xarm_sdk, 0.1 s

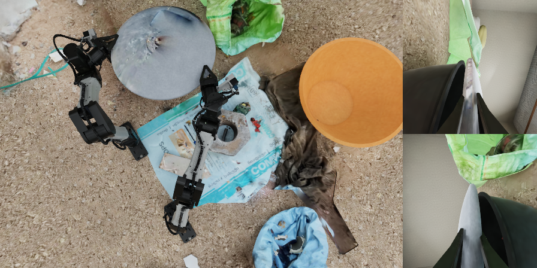R 448 260 277, 39 92 -10, -2 -10 -99, 23. L 210 578 253, 96 26 -8, 6 10 99, 19. Camera 243 -34 1121, 6 10 -99, 85 -53 0
right.set_servo_cartesian([448.0, 259.8, 276.6, -95.9, -1.2, -22.8])
right.set_gripper_position(207)
left.set_servo_cartesian([210.3, 578.4, 253.5, 94.8, 4.5, 105.7])
left.set_gripper_position(175)

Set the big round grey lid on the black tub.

right.set_servo_cartesian([437.0, 268.3, 305.3, -90.6, -7.2, -22.5])
right.set_gripper_position(0)
left.set_servo_cartesian([207.1, 588.4, 264.4, 92.4, -3.4, 107.7])
left.set_gripper_position(0)
